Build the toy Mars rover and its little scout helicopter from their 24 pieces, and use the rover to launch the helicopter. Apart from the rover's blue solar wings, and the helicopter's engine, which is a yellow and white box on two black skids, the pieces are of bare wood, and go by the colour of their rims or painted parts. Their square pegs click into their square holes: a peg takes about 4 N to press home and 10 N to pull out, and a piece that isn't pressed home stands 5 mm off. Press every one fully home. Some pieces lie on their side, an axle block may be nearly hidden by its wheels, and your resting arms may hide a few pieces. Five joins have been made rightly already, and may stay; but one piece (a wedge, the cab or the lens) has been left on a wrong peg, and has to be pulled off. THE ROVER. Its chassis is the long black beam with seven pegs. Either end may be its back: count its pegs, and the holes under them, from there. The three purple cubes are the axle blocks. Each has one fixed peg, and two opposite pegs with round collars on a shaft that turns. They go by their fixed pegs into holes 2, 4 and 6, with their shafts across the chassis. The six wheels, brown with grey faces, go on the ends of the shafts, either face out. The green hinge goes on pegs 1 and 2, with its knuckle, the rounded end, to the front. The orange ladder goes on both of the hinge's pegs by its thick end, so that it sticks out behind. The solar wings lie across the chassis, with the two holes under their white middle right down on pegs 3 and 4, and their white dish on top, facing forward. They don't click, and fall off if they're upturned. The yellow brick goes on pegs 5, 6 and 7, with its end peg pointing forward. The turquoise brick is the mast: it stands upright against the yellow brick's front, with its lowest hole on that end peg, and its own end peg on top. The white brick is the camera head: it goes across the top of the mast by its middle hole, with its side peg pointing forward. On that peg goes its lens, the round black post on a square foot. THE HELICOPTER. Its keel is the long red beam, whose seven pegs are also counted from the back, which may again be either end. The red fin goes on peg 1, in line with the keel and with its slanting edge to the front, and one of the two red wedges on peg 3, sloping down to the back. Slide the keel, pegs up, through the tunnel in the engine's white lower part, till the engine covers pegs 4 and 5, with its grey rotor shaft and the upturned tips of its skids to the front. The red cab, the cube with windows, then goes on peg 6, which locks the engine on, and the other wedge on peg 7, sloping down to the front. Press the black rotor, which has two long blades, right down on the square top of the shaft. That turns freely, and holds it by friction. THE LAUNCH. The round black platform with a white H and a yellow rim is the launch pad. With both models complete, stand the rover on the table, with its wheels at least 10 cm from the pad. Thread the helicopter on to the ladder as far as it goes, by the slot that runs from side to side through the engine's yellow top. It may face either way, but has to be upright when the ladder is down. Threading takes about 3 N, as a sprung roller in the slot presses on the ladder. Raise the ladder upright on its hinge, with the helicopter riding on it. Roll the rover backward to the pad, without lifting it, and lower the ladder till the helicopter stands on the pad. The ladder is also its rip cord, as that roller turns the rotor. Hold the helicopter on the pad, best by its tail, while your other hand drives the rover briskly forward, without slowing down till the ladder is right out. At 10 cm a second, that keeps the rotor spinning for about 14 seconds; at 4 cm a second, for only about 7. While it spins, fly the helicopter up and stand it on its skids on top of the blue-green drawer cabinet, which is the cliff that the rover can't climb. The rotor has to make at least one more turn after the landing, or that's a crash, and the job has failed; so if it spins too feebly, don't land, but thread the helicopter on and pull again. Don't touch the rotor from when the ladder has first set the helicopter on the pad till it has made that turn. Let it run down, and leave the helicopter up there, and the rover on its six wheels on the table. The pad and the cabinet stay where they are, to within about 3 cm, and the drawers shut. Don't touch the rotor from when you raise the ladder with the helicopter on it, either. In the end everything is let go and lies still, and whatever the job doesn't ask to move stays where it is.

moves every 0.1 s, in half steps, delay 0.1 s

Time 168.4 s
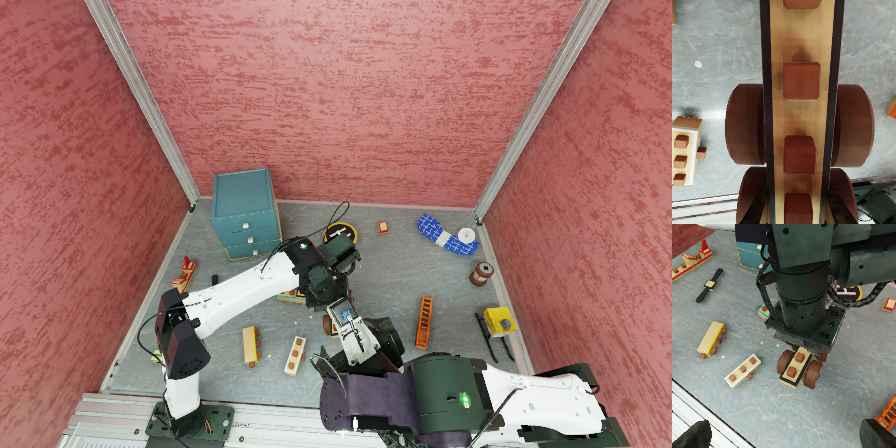C551 R507635297464563569586493551089 L503684331525597503597475504031

R594518509487498490500 L486592531524508540490
R566522504490496487500 L480572525519506533490
R565522507494496485500 L475570523519504531490
R568524510498498484500 L472570522519504531490
R582526518502500482500 L472578522519504533490
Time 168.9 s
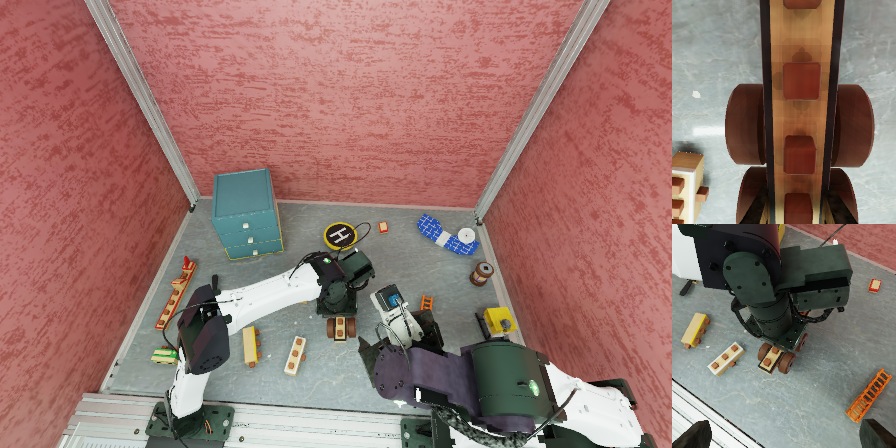C551 R523635300467567567588495548089 L505698333512599510599488497031

R565520511501496487500 L473566519515504528490
R563518514503496480500 L470558516514502525490
R561522519504498471500 L470544516512500519490
R564526522503500464500 L470540518511500517490
R570530524500498457500 L472532515511500517490
